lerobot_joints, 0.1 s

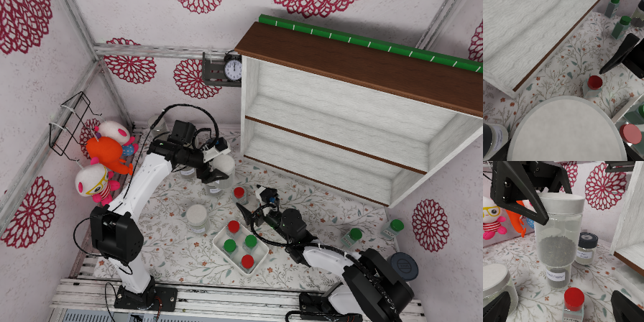R joints 40 83 27 52 -7 0, 303 -23 196, 68 73 -7, 73 -68 0, 93. L joints -15 105 98 -52 44 47, 384 72 247, 17 -77 -61, -98 -22 1, 80. Camera -91 -3 982, 57 2 -82, 5 -100 1
{"right_j1.pos": 39.7, "right_j2.pos": 83.2, "right_j3.pos": 26.9, "right_j4.pos": 51.7, "right_j5.pos": -7.0, "right_j6.pos": 0.4, "right_grip.pos": 100, "left_j1.pos": -15.4, "left_j2.pos": 104.6, "left_j3.pos": 98.1, "left_j4.pos": -51.7, "left_j5.pos": 44.1, "left_j6.pos": 47.4, "left_grip.pos": 85}

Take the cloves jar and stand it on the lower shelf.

{"right_j1.pos": 39.7, "right_j2.pos": 83.2, "right_j3.pos": 26.9, "right_j4.pos": 51.7, "right_j5.pos": -7.0, "right_j6.pos": 0.4, "right_grip.pos": 100, "left_j1.pos": -16.7, "left_j2.pos": 103.9, "left_j3.pos": 96.2, "left_j4.pos": -51.9, "left_j5.pos": 48.1, "left_j6.pos": 50.1, "left_grip.pos": 71}
